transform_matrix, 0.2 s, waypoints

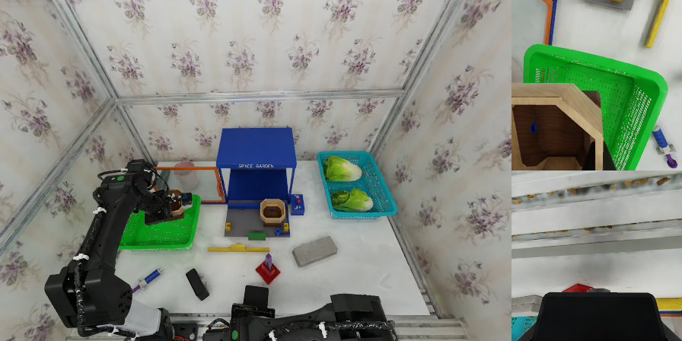R 61 22 70, 51 -6 -86, 12 99 0, 76. L 318 312 207, 22 -14 -97, -96 -23 -18, 4. Camera -60 -4 860, 66 2 -75, 0 -100 -3
right matrix: -0.853 0.119 0.509 0.061 0.103 0.993 -0.059 0.022 -0.512 0.002 -0.859 0.070; gripper: 0.076
left matrix: 0.193 -0.957 0.218 0.318 -0.965 -0.225 -0.135 0.312 0.178 -0.184 -0.967 0.207; gripper: 0.004

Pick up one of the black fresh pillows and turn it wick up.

right matrix: -0.853 0.119 0.508 0.061 0.103 0.993 -0.060 0.022 -0.511 0.001 -0.860 0.070; gripper: 0.066
left matrix: 0.207 -0.923 0.325 0.325 -0.963 -0.251 -0.102 0.345 0.176 -0.291 -0.940 0.202; gripper: 0.000
